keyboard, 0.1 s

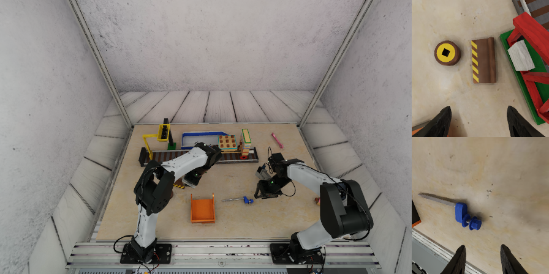R 245 826 348, -42 90 -11, 89 43 12, 39. L -93 788 420, -45 89 11, 33 5 94, 66. Camera 880, -1 75 66, 100 1 0

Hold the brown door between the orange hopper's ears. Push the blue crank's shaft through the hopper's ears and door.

R> w1 i4 q6 j2 L> a1 f3
